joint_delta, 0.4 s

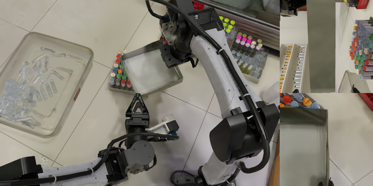R joints 14 102 102 -76 -1 -6, 366 -120 197, 22 9 -97, 34 -94 0, 4. L joints -73 76 22 43 -67 79, 234 -8 189, 100 -8 -6, -6 -2 -100, 56. Camera -19 0 845, 39 -2 -92, -4 -100 0

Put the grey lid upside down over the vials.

R500500500500500500497 L501505507504511515501
